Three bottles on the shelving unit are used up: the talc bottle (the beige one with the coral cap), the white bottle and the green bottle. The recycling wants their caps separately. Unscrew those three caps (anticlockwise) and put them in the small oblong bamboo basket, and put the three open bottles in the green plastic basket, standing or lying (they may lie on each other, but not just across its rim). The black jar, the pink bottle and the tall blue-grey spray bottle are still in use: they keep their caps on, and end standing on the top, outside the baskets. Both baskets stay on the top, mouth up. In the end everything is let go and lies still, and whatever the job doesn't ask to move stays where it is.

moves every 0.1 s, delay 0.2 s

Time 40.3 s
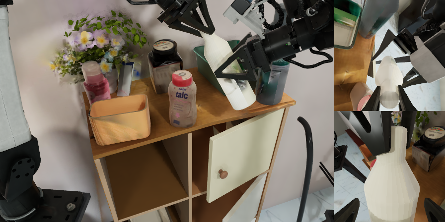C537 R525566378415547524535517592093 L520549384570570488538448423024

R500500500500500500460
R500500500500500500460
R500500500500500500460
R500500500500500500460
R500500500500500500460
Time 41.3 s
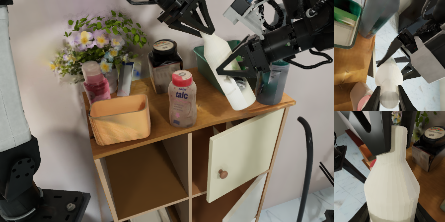C537 R525567377416547526537516592054 L519550384569571488541448425024

R504496505513523492490 L499497504489477507490
R504494508514524492490 L498495506490475508490
R504491510515524492490 L498492507490474508490
R505489510516524492490 L498490507491474508490
R506487511517525493490 L499487508492474507490
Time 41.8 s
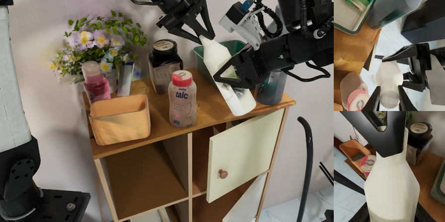C537 R525569376431552550559501580054 L519553383563577491563442448025

R507486511517525493490 L501486508492474507490
R508487510517526493490 L501487508492475507490
R509488510517526493490 L502489507492475507490
R509488509516526493490 L503492505491476507490
R506485510517525493490 L505497502489476508490
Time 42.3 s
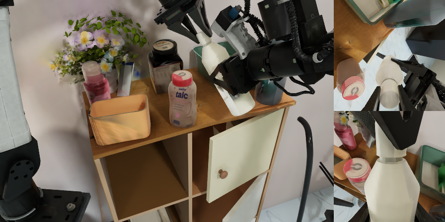C537 R526569377456549575578480559054 L517551384555583499581446478025

R505483510518525494490 L506497501488477508490
R504481509518525494490 L506497500488477508490
R503479509519524495490 L505496499488477507490
R505469513522527498490 L498503497487476511490
R507459517523527502490 L490510499486477514490
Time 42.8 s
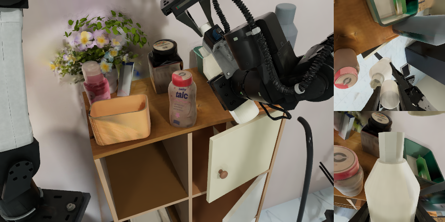C537 R526576375483545588583458537054 L520547385551586502586449507025

R506456516522526505490 L487513500488479514490
R505458513518520507490 L484508500491485512490
R505464511514514508490 L482502501495491511490
R504469509511510508490 L483499503497495509490
R502472508510508507490 L483500503498497509490
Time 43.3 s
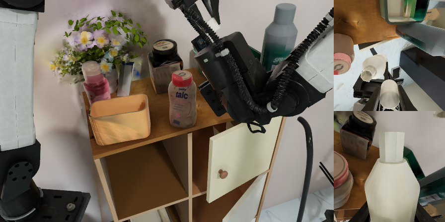C537 R528572378503531595585448514054 L520546385545589500585457531025

R501474508509507507490 L482504503498497509490
R501475507508506507490 L481505505498497509490
R500478506507505506490 L482506505499498509490
R500484504505503504490 L483504506499498508490
R501490502503502503490 L483504505499498508490
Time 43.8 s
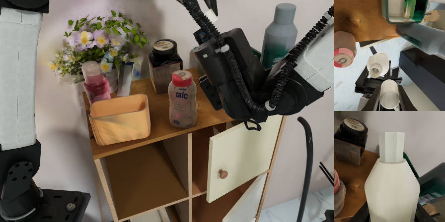C537 R528568379507526596587451507054 L519542385545589500585458533025

R501495501 L485506505499499508490
R500497500 L486508504499499508490
R499498500 L487510503499500508490
L488511503499500508490
L488510503500500508490
